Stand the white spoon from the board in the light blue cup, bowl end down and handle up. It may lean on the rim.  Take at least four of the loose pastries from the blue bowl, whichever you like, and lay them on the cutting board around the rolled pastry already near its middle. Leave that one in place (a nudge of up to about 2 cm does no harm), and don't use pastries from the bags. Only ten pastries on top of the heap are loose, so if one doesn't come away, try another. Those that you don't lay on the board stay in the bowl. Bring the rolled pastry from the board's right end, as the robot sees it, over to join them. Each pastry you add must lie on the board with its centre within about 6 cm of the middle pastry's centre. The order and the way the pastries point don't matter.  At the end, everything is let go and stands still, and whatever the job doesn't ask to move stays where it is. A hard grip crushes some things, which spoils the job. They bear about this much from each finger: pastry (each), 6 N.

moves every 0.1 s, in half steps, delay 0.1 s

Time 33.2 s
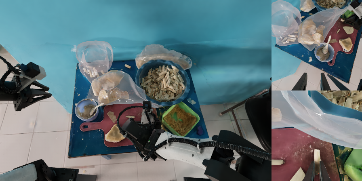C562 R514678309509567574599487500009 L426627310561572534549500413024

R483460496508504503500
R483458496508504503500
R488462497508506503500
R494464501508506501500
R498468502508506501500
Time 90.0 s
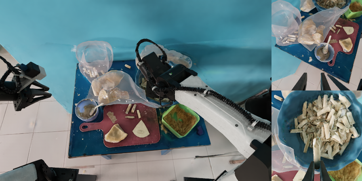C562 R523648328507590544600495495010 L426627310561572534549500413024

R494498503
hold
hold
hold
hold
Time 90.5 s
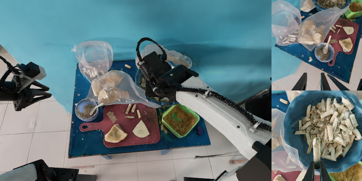C562 R521647328503589546600499496010 L426627310561572534549500413024

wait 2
R498498486503502494500
R493494473507504489500
R473494457511506491500
R460492452513508494500
R461496454512512497500
R457504461512514499500
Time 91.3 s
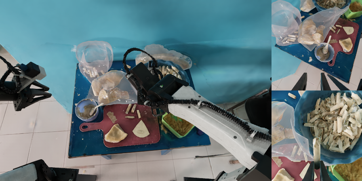C562 R513647321502587549600497501010 L426627310561572534549500413024

R456512465510516499500
R452522465510514499500
R465526478508514497500
R468540481504514496500
R468552483501514494500
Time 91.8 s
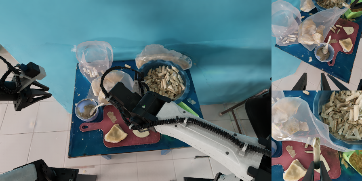C562 R501647311499584554600501501010 L426627310561572534549500413024

R459560478499512494500
R453560475499510494500
R444560486504510498500
R436558499510512503500
R425556510515512508500
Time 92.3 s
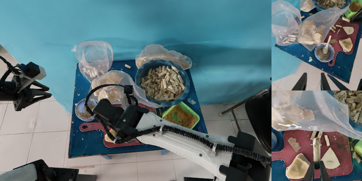C562 R492657303501586551600499501010 L426627310561572534549500413024

R440542517515512508500
R452550521513512505500
R463558526510512503500
R473552525508510499500
R483552526508508497500
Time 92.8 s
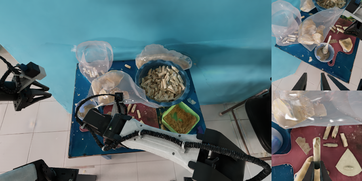C562 R483666303499584554600502499010 L426627310561572534549500413024

R491546529508508497500
R497548528508508497500
R507556527505508491500
R515556523503506490500
R520556518502506486500
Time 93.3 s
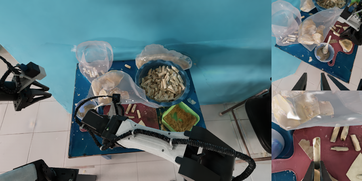C562 R479671305496583555600505499010 L426627310561572534549500413024

R524554515502506486500
R524552515502506486500
R528552515502506486500
R528552515502506484500
R526550515502506484500
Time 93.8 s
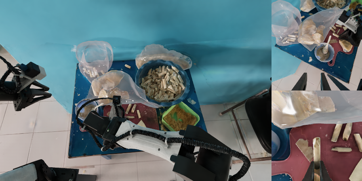C562 R480675304497583555600505499010 L426627310561572534549500413024

R526548515500506484500
R528544513500506484500
R526538515502506486500
R526538515502506486500
R526538515502506486500
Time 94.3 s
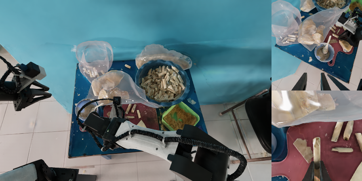C562 R480677304497584555600504499010 L426627310561572534549500413024

R526536515502506486500
R523530511501506488500
R515516506501504492500
R508504503
R504500500
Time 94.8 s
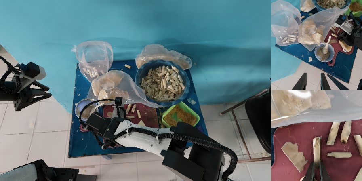C562 R483681306503583556600499496010 L426627310561572534549500413024

hold
hold
hold
R500500498500500500508
R500500498500500500508
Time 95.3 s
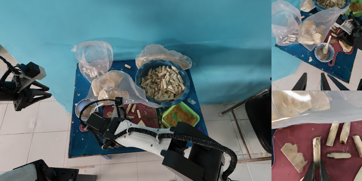C562 R483681306504583556600498496011 L426627310561572534549500413024

R500500498500500500505
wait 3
R500492500
R500484500
R502456496
R499430492500500498500
R507390487504496498500
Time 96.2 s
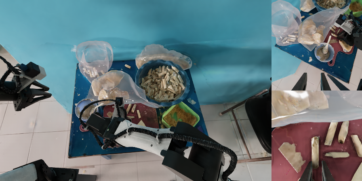C562 R484681306506583555600496496017 L426627310561572534549500413024

R512354485506494499500
R544344497508492501500
R568346514508490501500
R582376529508490497500
R595412536505492491500
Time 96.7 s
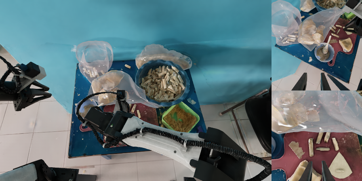C562 R489661306504582558600496498017 L426627310561572534549500413024

R590438532503490490500
R582450531503488490500
R576446536503486494500
R569444541504486498500
R556450554507484505500
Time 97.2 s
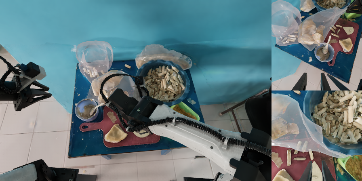C562 R508653315511580558599487499017 L426627310561572534549500413024

R541458562508480513500
R523462562508478517500
R519466564512478517500
R518466566514480515500
R524468568515482510500
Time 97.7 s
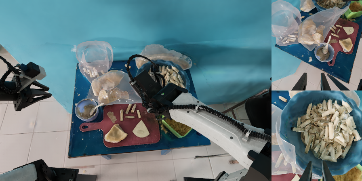C562 R521652326511581558599485502017 L426627310561572534549500413024

R510464555515484512500
R505472548515484510500
R501480542513484509500
R501482542513486509500
R501484542513488509500
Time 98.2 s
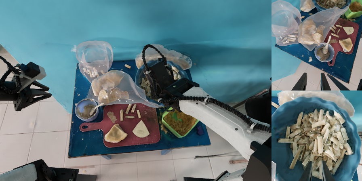C562 R529653335510579560599484505017 L426627310561572534549500413024

R494486533511488509500
R489494525509488507500
R486498520505490508500
R488504517505492506500
R490506515503492506500
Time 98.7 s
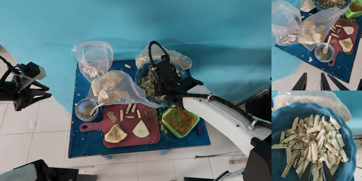C562 R532653338510578562598482506017 L426627310561572534549500413024

R490506515503492506500
R492504515503494506500
R488500515503494508500
R485496514505494509500
R483492514505492509500
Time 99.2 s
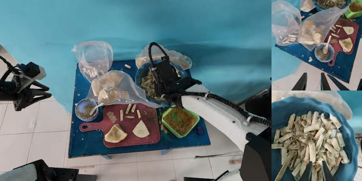C562 R533656338512579560598480506017 L426627310561572534549500413024

R483490514507492509500
R483490514507492509500
R483490512507494509500
R485488512505494509500
R489488509505496508500
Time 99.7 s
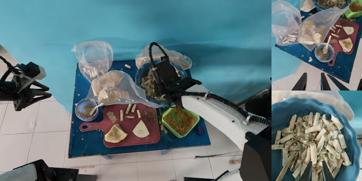C562 R532656339510579561598482508017 L426627310561572534549500413024

R492490505503498506500
R496492502
R498494500
R500494500
R502494500
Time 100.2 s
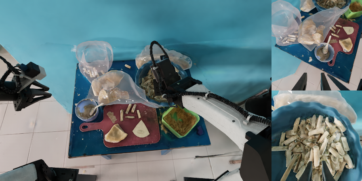C562 R531656340507578562598484509017 L426627310561572534549500413024

R502494500
R502494500
R502494500
R502494500
R502494500
R500494500
R500494500
R500494500
R500494500
R500494500
R500496498
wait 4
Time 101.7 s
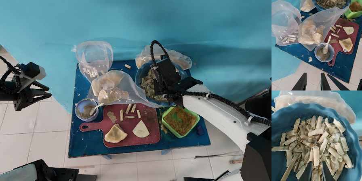C562 R531655340506578562598485509017 L426627310561572534549500413024

R499504506
R496506515
R496510519502500500500
R495514525
R497518527
R495524527
R495528527
R495530525
R495530523
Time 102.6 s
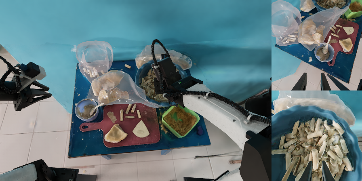C562 R531656342507577563599485508017 L426627310561572534549500413024

R495528523
R494530519496498498500
R494532519
R494528517
R492524517
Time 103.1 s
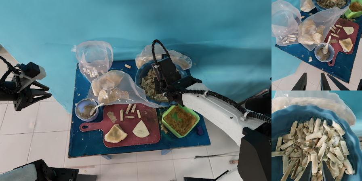C562 R532657343507577563599485507017 L426627310561572534549500413024

R490520515
R490520515
R490520515
R490520515
R491518513
R495508509
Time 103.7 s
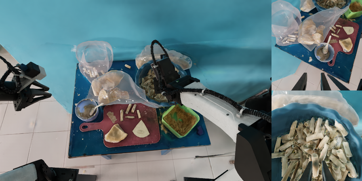C562 R531660344507578562598484508017 L426627310561572534549500413024

R497500506
hold
hold
hold
hold
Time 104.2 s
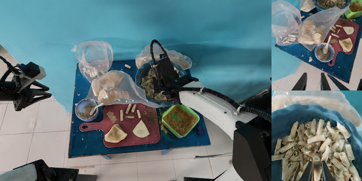C562 R531660345506578562598485509017 L426627310561572534549500413024

hold
hold
R502500500500500498493
R502500500500500498493
R502500500500500498495
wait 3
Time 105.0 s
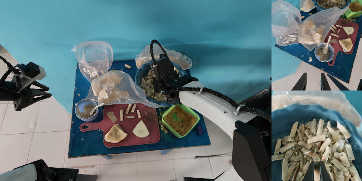C562 R531660345506578562598485509010 L426627310561572534549500413024

R501492492
R500482484
R498458478
R499436472
R486428451491508505500
R477432436485514512500
R476446430483516514500
R482466428481518514500
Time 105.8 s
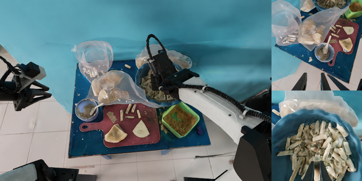C562 R527652343506580560599487508010 L426627310561572534549500413024

R490480429479518512500
R489480437481516512500
R488478445485512512500
R493480453489510509500
R493484455489508509500
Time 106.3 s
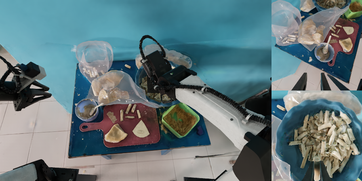C562 R524650336506585552600493501010 L426627310561572534549500413024

R493482456489508509500
R491478459491508509500
R489478459491506509500
R491480459491506507500
R494484462492504505500
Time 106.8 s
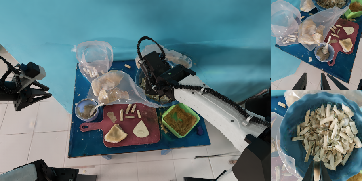C562 R522650333505587549600496498010 L426627310561572534549500413024

R498484468494504505500
R501486472494504505500
R503486473494502503500
R501486474
R501484476
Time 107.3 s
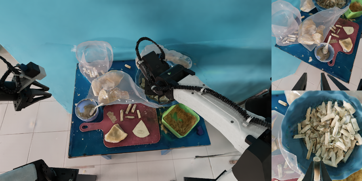C562 R521649331504588547600497497010 L426627310561572534549500413024

R502484478
R500484484
R501486492
R500494496
hold
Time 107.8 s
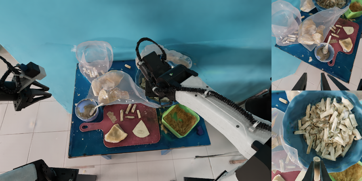C562 R521647328504589546600498496010 L426627310561572534549500413024

hold
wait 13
R496504478494500497500
R491508455487500493500
R473508435483500494500
R461510426481502496500
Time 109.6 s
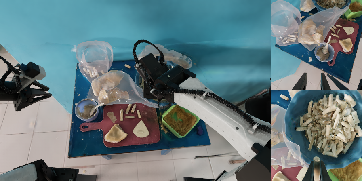C562 R519647325503590544600497498010 L426627310561572534549500413024

R466510433482504498500
R461522440482508500500
R455534443482508502500
R445542442482508502500
R463538458484506500500
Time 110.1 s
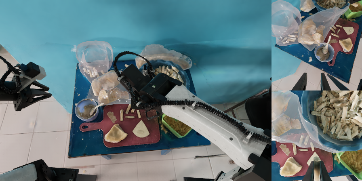C562 R507646314499592539600501500010 L426627310561572534549500413024

R464544462484508502500
R462550464484508502500
R449560455484506502500
R458554464486504502500
R465562474488506499500
